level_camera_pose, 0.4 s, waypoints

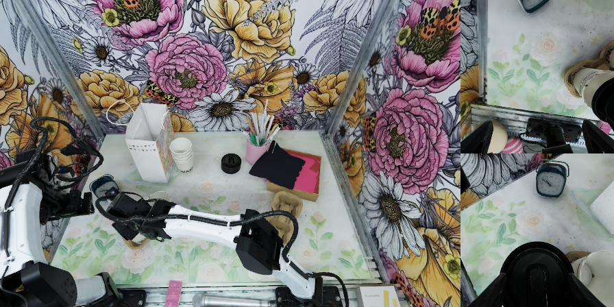R -320 722 343, -58 70 41, 59 1 81, 66. L -465 668 330, -4 99 16, 98 1 18, 94. Camera 896, 0 77 64, 100 0 0
R420680336442570541559501581066 L384667333496599516598501518094

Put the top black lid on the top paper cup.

R420683336443571541559501581056
